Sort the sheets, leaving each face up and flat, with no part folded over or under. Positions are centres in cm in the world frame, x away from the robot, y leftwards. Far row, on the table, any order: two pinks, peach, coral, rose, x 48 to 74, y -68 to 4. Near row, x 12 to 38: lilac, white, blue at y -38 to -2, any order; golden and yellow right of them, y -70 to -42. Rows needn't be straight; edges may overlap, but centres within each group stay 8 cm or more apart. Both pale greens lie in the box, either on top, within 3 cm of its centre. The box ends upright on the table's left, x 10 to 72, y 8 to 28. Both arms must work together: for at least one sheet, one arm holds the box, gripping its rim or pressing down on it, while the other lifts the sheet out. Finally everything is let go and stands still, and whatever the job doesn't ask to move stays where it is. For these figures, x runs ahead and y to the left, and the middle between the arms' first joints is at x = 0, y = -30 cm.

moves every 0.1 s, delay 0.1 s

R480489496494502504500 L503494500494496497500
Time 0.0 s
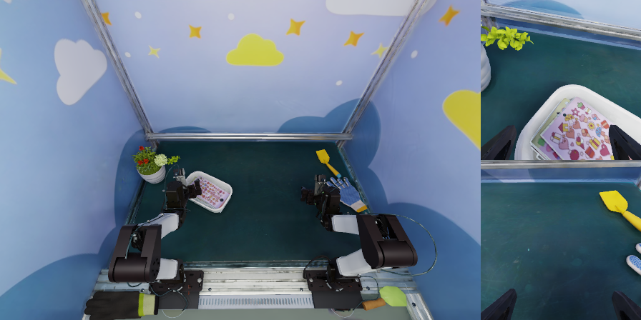C550 R591710376499547588600501501093 L441701378498542591599487508094

R459479493487505508500 L505487499489491493500
R443467491483507511500 L507479500485487490500
R443465489479511513500 L506475499483484489500
R452480481473515512500 L504487492478483488500
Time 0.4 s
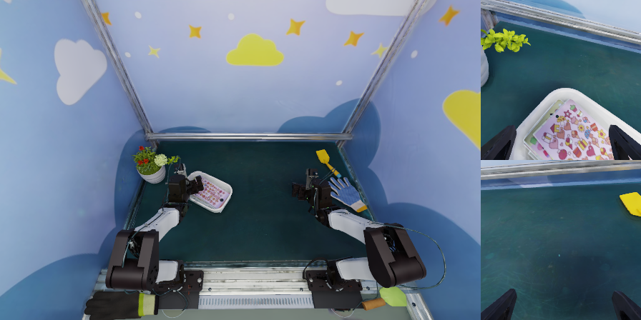C550 R574699377493552585600510503093 L444695379496549587597482514094

R456492474468516510500 L503500486474482488500
R456499471469515509495 L503507482473482488494
R454503471470515508495 L504511481473481489494
R452508470472514507489 L504514480473481489491
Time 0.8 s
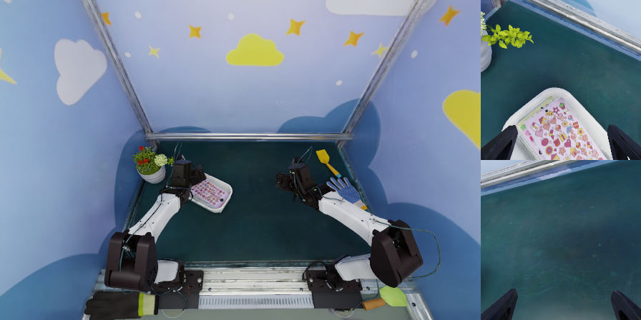C550 R554688374490568572597523492090 L447689380492564577591474531090

R449510471475513506491 L505513479473481489494
R448512472478513505485 L505512479474481489491
R446512473480512505490 L506511478475482489494
R445510475481512505485 L507513476475482489490
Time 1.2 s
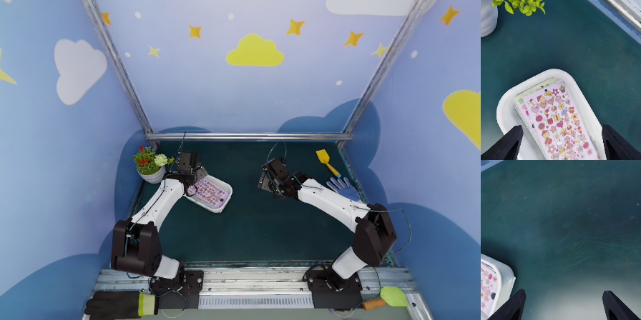C550 R532689368487582556594528480073 L450689377490580559582472551079

R443509476481512506489 L509514476475483489493
R441508475481511507484 L512513476475483488489
R441509474481510506490 L513512476475483488493
R441510473481509506485 L513511475474483488490
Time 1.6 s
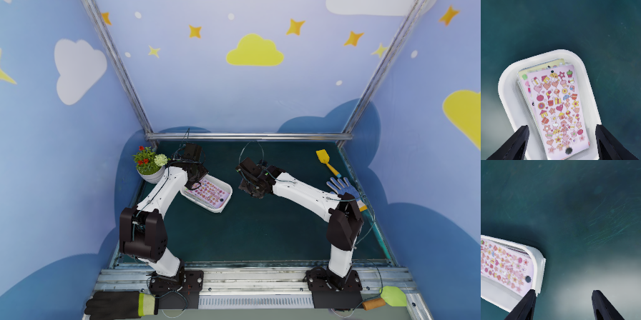C550 R510690363483588544589533468053 L453691374492591541569475568066

R441511473480509505490 L513511475474484488493
R465511478484507502494 L514510474474484488489
R489510482489506499500 L513510473474484488492
R509509486492504496500 L509507476480487491500
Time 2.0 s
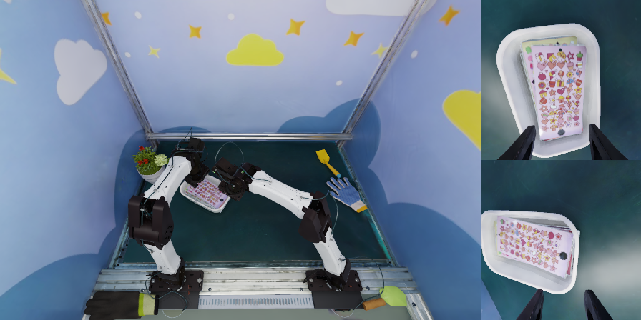C550 R490692357477592532584535458040 L458694372501598520555483582051

R510505492495503496500 L505505479485491495500
R508504494496502496500 L501503482489495498500
R507504496497501497500 L500502487492497499500
R504502497 L499502490494498500500
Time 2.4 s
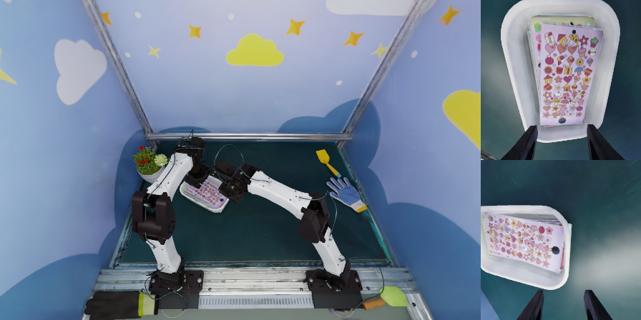C550 R491693356480593529583532455040 L460694369504599513549487586051

R502501499 L499502491494498500500
L498502493495498500500
L499502495496499500500
L499501497
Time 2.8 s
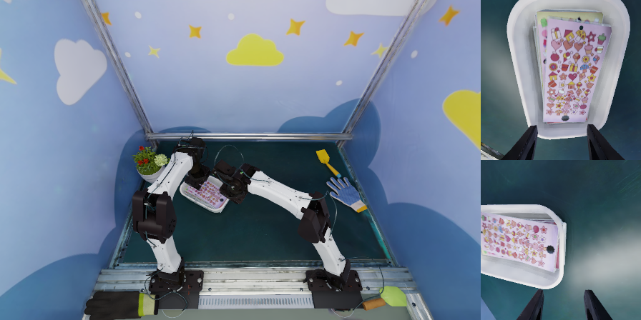C550 R493693355481594528584530455040 L460695367504600508548491587051

R499500502
hold
hold
hold
